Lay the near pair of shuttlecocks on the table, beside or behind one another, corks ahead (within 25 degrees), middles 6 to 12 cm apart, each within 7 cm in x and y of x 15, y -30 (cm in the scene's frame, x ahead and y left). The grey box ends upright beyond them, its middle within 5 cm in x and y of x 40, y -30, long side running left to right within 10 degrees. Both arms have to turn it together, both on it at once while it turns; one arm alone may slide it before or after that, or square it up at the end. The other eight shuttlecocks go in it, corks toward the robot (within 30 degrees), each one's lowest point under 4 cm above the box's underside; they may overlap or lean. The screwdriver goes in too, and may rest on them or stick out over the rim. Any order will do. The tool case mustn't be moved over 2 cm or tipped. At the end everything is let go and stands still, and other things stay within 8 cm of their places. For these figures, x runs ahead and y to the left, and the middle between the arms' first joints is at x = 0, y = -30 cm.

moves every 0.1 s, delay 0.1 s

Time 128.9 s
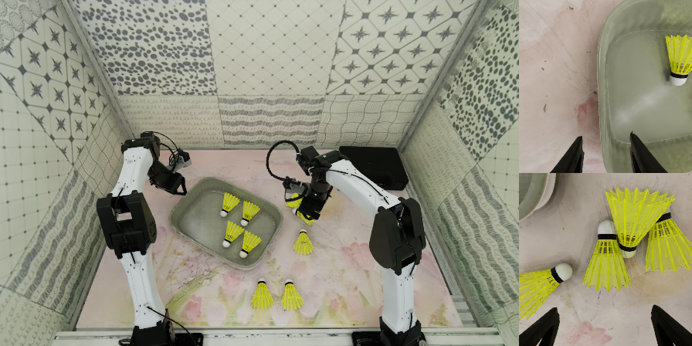C551 R544699375500600506549495587083 L429698391530595512584480450042

R507502501500503498500
R507502501500503498500
R507502501500503498500
R507502501500503498500
R507502500500503498500
R505502500
R503502499
R502501499
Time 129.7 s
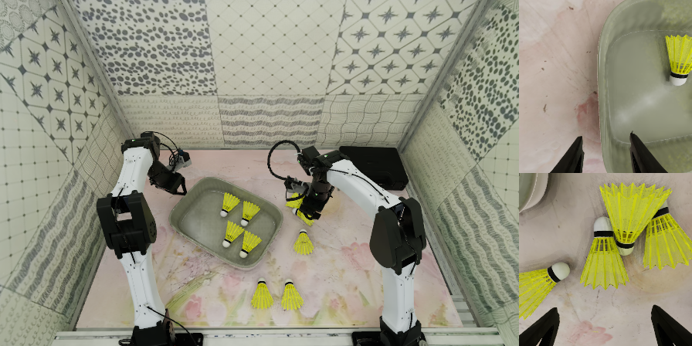C551 R546699375501600506551495586083 L429698391530595512584480450042

R501501499
R501502499
hold
hold
hold
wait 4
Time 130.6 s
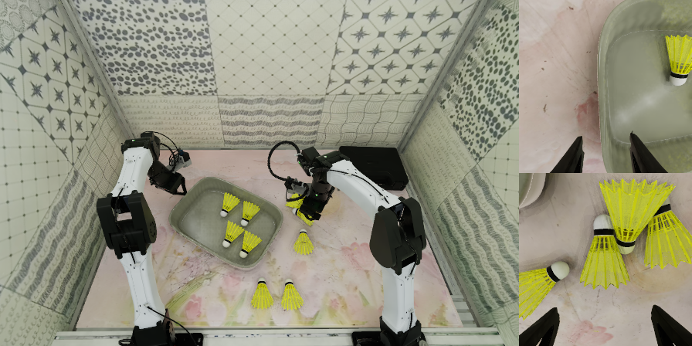C551 R546700375501600506551495586083 L429698391530595512584480450042

hold
R500514502499500499500
R501529502
R501530502498500498500
R501532503
R500528507
R500524507
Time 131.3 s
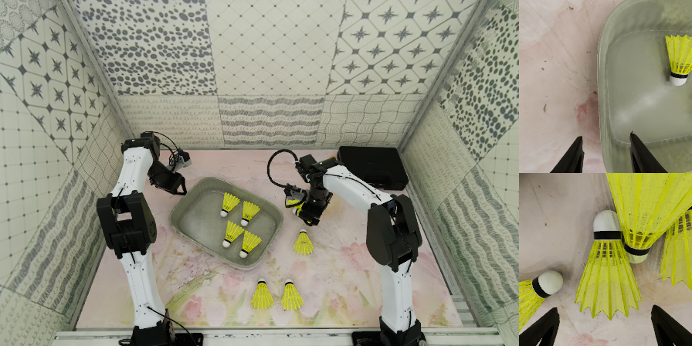C551 R547710374504600502551496586083 L429698391530595512584480450042

R500522507
R499517507
R500513506
R500508505501500500473
R500505503501500500473
